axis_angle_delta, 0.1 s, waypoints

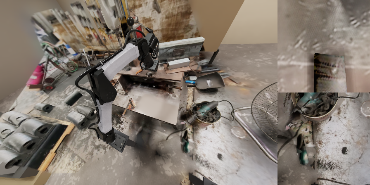R 277 -357 300, 46 -1 -89, 1 -100 1, 92. L 501 181 189, 47 -6 -88, -14 -99 -1, 50. Camera 53 3 549, 49 41 -77, 42 -88 -21

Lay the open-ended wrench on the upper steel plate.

right position: 0.0 0.0 0.0; rotation: 0.42 -0.90 -0.14 0.1
left position: 2.7 -0.5 0.1; rotation: -0.17 -0.85 -0.50 4.4; gripper: 0.6
